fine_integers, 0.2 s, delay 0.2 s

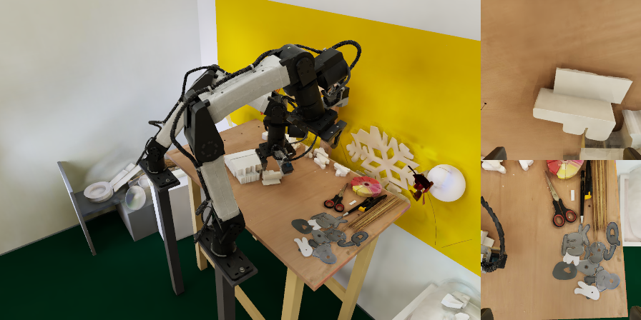R 281 -271 310, 46 2 -89, 2 -100 -1, 94. L 337 -43 67, 13 13 -98, -96 27 -9, 79. Camera -314 -764 740, 47 68 -56, 82 -57 0
28142,-27111,31007,-30342,-257,-7474,9387,33670,-4289,6694,-17954,23556,338,7921

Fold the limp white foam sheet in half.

28131,-27106,31022,-30340,-256,-7479,9400,33622,-4207,4890,-16378,25427,1337,7964
